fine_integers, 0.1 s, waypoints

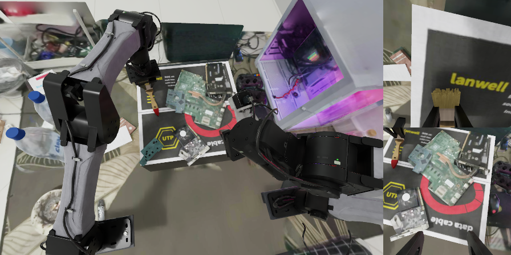R 219 -96 143, 63 12 -77, 21 -98 2, 55. L 469 132 13, -2 0 -100, 21 -98 -1, 18. Camera 91 65 565, 33 -12 -94, -15 -99 7
21913,-9550,14310,-28864,-3212,-10447,5465,46929,13215,1347,-31191,-3364,327,1783

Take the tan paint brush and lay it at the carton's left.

21960,-9598,14268,-28820,-3205,-10453,5602,46907,13140,1451,-31137,-3297,249,5600
